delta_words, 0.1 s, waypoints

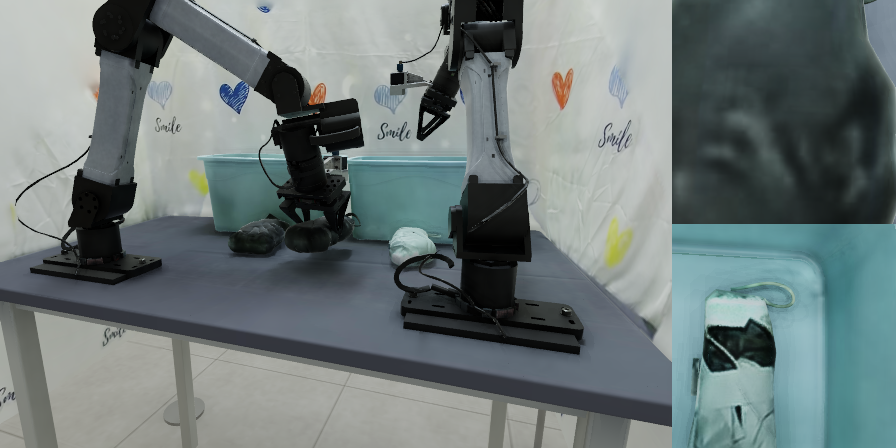R 192 -22 880, -37 89 28, 22 -20 95, 76. L -25 151 672, 19 91 37, 88 1 -48, 63. Camera 214, 0 21 98, 100 0 0

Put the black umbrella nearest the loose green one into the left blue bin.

R right 0 tipaway 0 close 1 L left 1 up 20 tipright 1 close 39
